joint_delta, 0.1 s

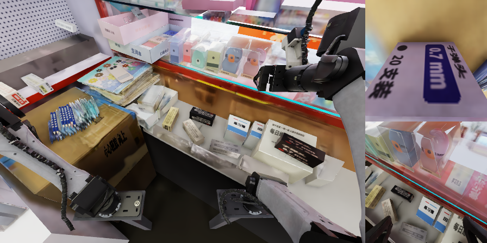R joints -18 52 65 -49 -14 -10, 272 -274 375, 82 0 -57, 0 -100 0, 93. L joints 59 121 101 -85 -4 13, 167 535 159, -18 -18 -97, 71 -70 0, 55. Camera -104 5 624, 65 -2 -76, -2 -100 1

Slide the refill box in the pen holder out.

L505497495484503510474
